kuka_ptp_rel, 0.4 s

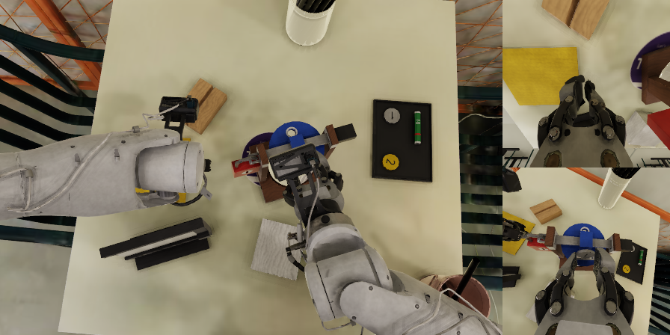R joints -60 -43 29 -130 -70 44 53, 404 -99 169, 81 21 -55, 36 -91 18, 31. L joints 6 -62 20 -93 -38 56 -17, 421 114 42, 26 0 -96, 2 -100 0, 0. Camera 215 -20 915, 23 2 -97, 7 -100 0

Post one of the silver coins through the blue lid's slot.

R: PTP_REL {A1 -3.23, A2 -1.38, A3 2.91, A4 0.47, A5 -1.90, A6 -2.13, A7 0.36}
R: GRIP(0.0)
